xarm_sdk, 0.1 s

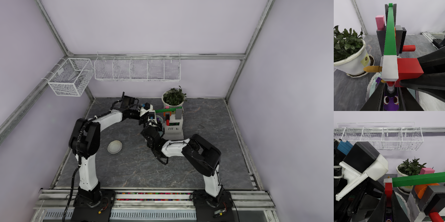R 395 14 212, 100 3 -1, 3 -100 -1, 11. L 417 15 162, 5 -93 -38, -100 -4 -4, 23. Camera -132 -64 886, 64 0 -77, 0 -100 0
right.set_servo_cartesian([394.8, 13.7, 212.4, -124.9, -89.4, -53.1])
right.set_gripper_position(105)
left.set_servo_cartesian([416.8, 15.4, 162.4, -174.6, -67.8, -92.7])
left.set_gripper_position(218)

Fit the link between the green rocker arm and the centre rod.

right.set_servo_cartesian([390.8, 13.4, 213.4, -88.9, -89.2, -88.9])
right.set_gripper_position(0)
left.set_servo_cartesian([416.9, 16.3, 155.6, -178.6, -67.1, -88.4])
left.set_gripper_position(220)
